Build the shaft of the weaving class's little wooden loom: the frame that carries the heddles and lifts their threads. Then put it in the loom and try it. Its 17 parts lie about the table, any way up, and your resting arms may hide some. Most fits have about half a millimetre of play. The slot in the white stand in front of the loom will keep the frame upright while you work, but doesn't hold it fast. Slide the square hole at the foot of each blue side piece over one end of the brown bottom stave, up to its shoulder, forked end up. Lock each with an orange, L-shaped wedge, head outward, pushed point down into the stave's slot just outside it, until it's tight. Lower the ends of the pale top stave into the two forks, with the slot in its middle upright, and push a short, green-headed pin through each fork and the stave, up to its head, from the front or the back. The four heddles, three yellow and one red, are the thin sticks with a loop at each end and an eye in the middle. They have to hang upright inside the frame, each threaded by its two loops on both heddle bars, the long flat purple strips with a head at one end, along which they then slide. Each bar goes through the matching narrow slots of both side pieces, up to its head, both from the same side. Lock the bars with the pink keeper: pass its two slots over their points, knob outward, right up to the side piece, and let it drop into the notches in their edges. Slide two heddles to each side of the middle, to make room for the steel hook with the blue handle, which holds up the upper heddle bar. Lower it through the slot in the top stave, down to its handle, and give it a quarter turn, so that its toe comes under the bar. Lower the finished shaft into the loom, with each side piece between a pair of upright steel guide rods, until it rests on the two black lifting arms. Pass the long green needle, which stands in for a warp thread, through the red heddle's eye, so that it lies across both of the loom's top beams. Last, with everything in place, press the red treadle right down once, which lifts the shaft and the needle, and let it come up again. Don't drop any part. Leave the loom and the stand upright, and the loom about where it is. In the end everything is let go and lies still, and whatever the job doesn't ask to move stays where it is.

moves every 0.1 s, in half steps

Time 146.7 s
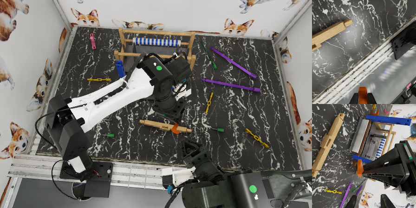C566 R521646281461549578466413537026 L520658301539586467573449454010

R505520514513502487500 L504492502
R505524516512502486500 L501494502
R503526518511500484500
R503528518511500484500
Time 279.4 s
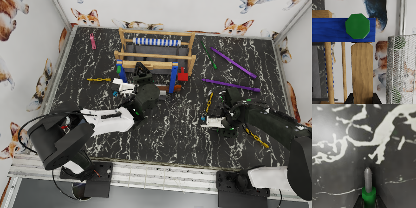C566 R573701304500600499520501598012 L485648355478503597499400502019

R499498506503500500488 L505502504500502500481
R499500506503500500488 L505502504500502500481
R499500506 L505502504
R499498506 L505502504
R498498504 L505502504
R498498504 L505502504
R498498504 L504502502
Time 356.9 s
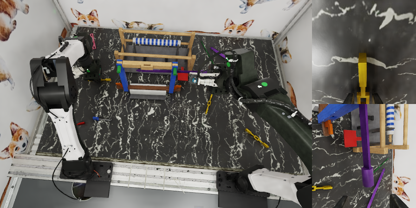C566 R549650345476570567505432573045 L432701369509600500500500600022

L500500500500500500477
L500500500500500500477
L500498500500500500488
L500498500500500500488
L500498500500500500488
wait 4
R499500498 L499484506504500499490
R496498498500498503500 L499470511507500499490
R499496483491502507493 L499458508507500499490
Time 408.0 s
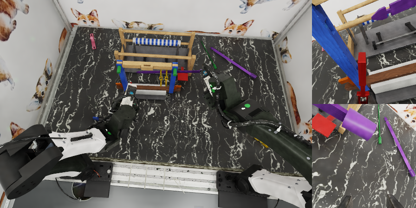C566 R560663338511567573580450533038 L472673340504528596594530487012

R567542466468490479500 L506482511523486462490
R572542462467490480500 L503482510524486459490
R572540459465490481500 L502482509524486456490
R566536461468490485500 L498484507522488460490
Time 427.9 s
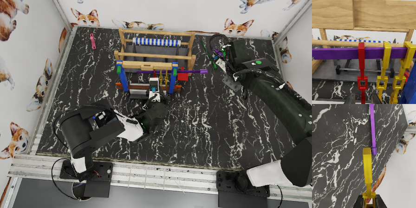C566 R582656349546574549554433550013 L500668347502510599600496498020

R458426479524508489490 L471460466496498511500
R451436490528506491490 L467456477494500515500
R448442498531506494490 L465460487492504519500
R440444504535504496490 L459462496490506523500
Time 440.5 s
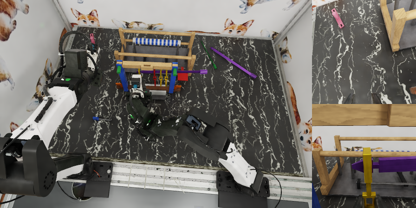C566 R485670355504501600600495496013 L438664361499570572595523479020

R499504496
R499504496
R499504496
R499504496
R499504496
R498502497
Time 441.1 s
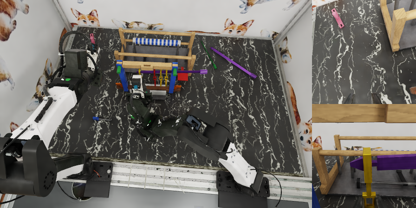C566 R486670354504501600600495496013 L438664361499570572595523479020

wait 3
R500500500
hold
R506500501
R512498499
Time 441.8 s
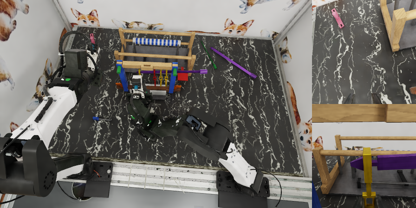C566 R486670354503501600600495497013 L438664361499570572595523479020

R520498500501498502490
R527496502
R530496502
R527496502
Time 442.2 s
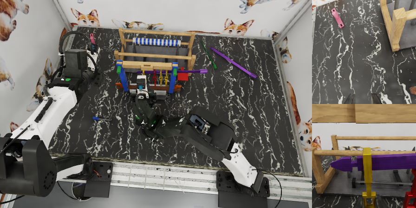C566 R490670354503501600600495497013 L438664361499570572595523479020

R521496501
R513496500
R513500500
R516504501
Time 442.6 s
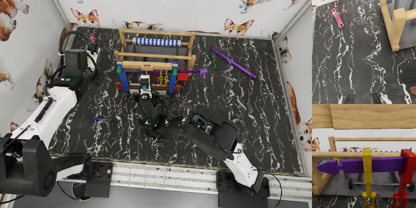C566 R493670354502500600600496498013 L438664361499570572595523479020

R518506501
R514504502499502498490
R508502501
hold
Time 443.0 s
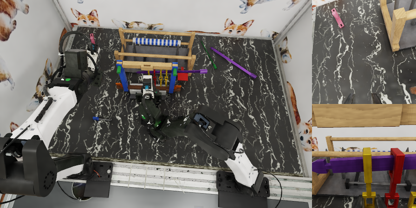C566 R495670354503500600600496497013 L438664361499570572595523479020

R503504500
R503506500
R503506500
R501506502
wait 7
L500504497498500501500
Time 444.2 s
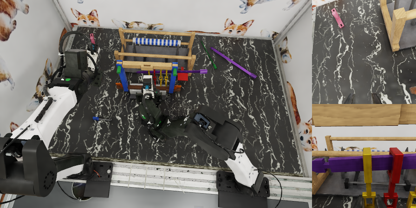C566 R495670354503501600600496497013 L438664361499570572595523479020

L499506496496500501500
R500502500500500500514 L507518489486506495480
R500500500501500502508 L513530485477512493480
R498500494501500502506 L521538484469516489494
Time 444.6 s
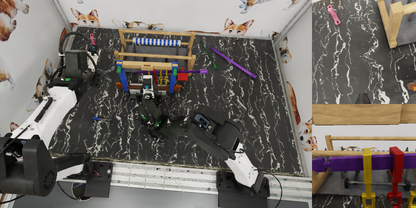C566 R495670354503501600600495497022 L439666359501573568595521476000

R498498491 L523542487463520485500
R495498481 L529540488460522481500
R495498474 L531540481456524476500
R499498466501504502500 L534538476454524470500
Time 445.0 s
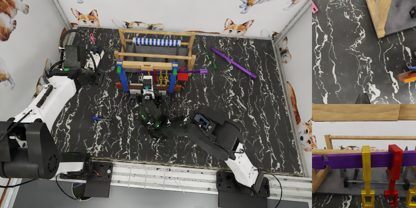C566 R495671353503501600600495497020 L441672359513583554593508465000

R497494457 L537534469451524467500
R491482449498498491500 L539530465452522464500
R485470445497494480500 L542524462452522461500
R472446458496486475522 L539516462457518460500
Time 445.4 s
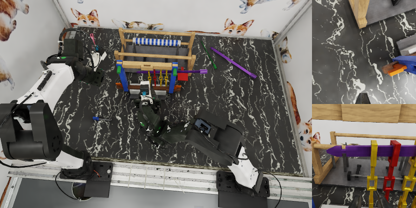C566 R493668346501502600599490500025 L445676357530589535590487458000

R461432472498480474522 L537510463459516461500
R458436485499478476513 L534506466465512464500
R459436489498476471500 L535500467462510461500
R459432489497476467500 L537496469460510455500
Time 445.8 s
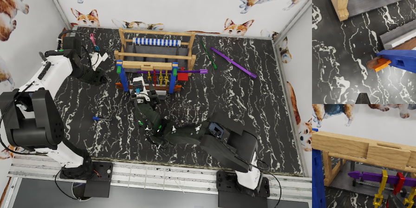C566 R489658345492503600598479508042 L448677354544587521584467457000

R468424492496476465500 L535488473459506451500
R476416496497476464500 L536482472457504448500
R484418495496476462500 L536474472457502445500
R489424496497476460500 L537468476459500443500
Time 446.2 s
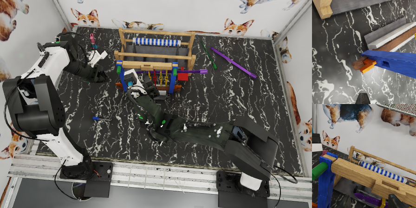C566 R486644343481506598592466520042 L451676354561579508575445463000

R496430498496474455500 L534462481460496442500
R504434502495472451500 L532458485459492441500
R515444506494470449500 L528454494462488441500
R519450508494468449500 L526452498462486441500
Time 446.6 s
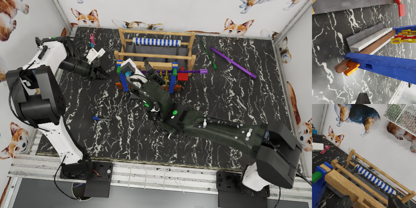C566 R488632345472513595580449531042 L453672355577563501561426474000

R529466511492466448500 L533458500468488452500
R531474511492466448500 L541468504473490462500
R540486512490464447500 L536474500479494473500
R544490511489464450500 L524480499482494481500
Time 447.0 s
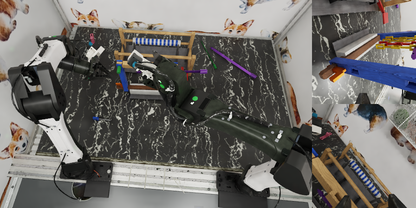C566 R497627349464524590561433543042 L456669356585553501552417480000

R553496510486462453500 L518486497483496485500
R560500509484460454500 L514490495483496485500
R565504505484460459500 L514492495485496487500
R567510498483458462500 L514492495485496487500
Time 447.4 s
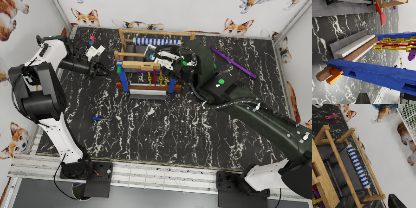C566 R510626353459539582540426555042 L456668357586552501551416481000

R547512492485464471500 L512494493483496488500
R546512484486462475500 L512494493484498489500
R552510482484462479500 L512494493484498489500
R555508480485462484500 L512494493486498488500
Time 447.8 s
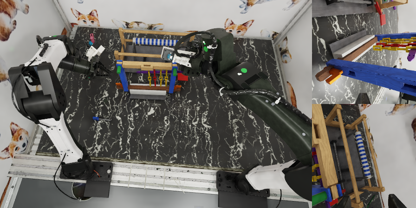C566 R522628354454552572522428566042 L456668357586552501551416481000

R563502477486462488500 L512494493486498488500
R561504468487458493500 L512494493486498488500
R557506463486456495500 L512494493486498488500
R555516460487454500500 L512494493484498489500
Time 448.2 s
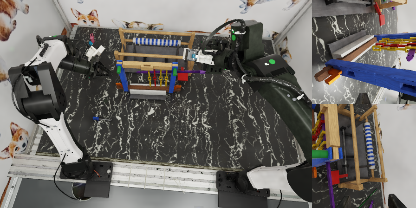C566 R536630353448559562511432573042 L457668356586551501550415482000

R548524455486452505500 L509496493485498491500
R548534450487452510500 L506496495489498493500
R522526457489462509500 L505494496491498495500
R518540468495462514500 L505494496492498496500
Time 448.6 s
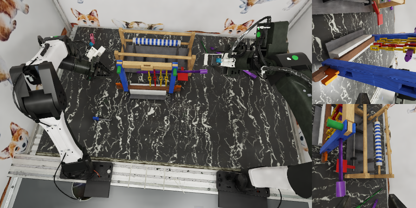C566 R548633350438560552502436576042 L457668356587549500548414484000

R519552482502460519500 L505496496492498496500
R529564492504460522500 L503496498492500496500
R531562501508468524500 L503496498492500496500
R516556501511470524500 L503496498495500496500
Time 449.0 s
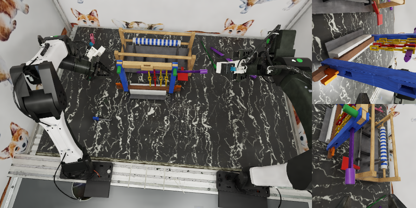C566 R555641349428554545498434575042 L457668356587549500548414485000

R506550495510474523500 L505496496495500496500
R502538496510478520500 L505496496495500496500
R500530497508480517500 L504498495495500496500
R503528498505484516500 L504498495495500496500
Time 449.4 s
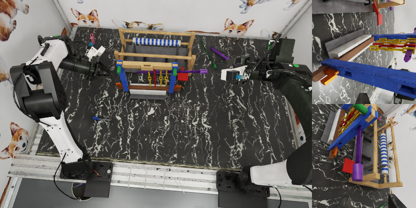C566 R557645348421546542497430571042 L457668356587549499548414485000

R498526497501488514500 L504498495495500496500
R495530494500490513500 L504498495495500496500
R491530495499490511500 L504498495495500496500
R492532496500490510500 L503498498
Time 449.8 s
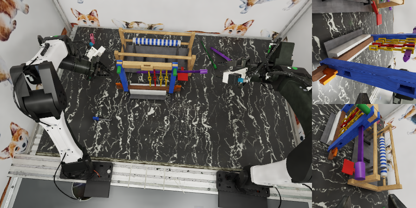C566 R558647348419542541497427569042 L458667356588548499547413486000

R492534496500492510500
R494534495499492511500
R494526495497494510500
R493518498496494508500
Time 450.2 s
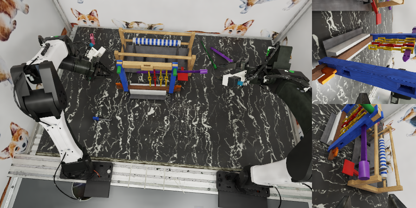C566 R558650348418539541497426567042 L458668356588547499547413487000

R493516498495496506500
R494518495493496508500
R494518495492496506500
R494518495491496507500
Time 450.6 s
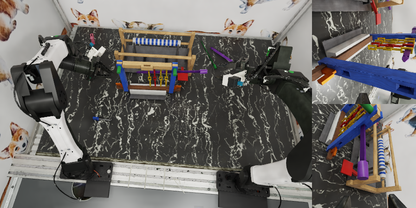C566 R558650348418539541497425566042 L458667356588547498547413487000

R494518495491496507500
R494518495491496507500
R494518495491496507500
R494518495491496507500
R494518495491496507500
R494516495491496505500
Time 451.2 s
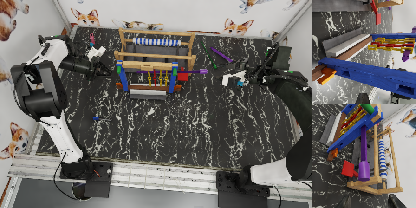C566 R558651348416538540498426567042 L458667356588547498547413487000

R496512495492498503500
R496506495
R496504495
R496504495
R499504496
R499504496
R498504497
R498504497
R498504497
R498504497
R498504497
R499504496
R499504496
